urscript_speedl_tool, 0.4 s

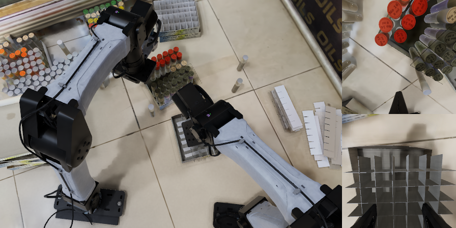R 93 716 179, 8 98 19, 96 -13 25, 63. L -95 681 321, 0 100 -2, 90 -1 -44, 0. Camera 810, 0 95 30, 100 0 0

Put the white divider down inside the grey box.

speedl(in_tool([0.006, -0.006, 0.029, 0.00, -0.01, 0.00]), a=5) # right
rq_move(101) # right
speedl(in_tool([0.000, 0.000, 0.000, 0.00, 0.00, 0.00]), a=5) # left
rq_move(255) # left
